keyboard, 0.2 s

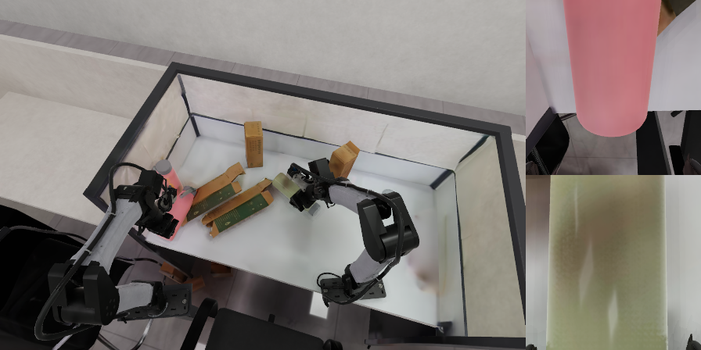R 129 947 463, -37 87 33, 70 2 72, 82. L -341 872 310, -8 100 3, 93 8 -35, 82. Camera 982, -1 86 50, 100 1 0

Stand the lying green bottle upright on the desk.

R> a1 f2 w1 x1 L> x1
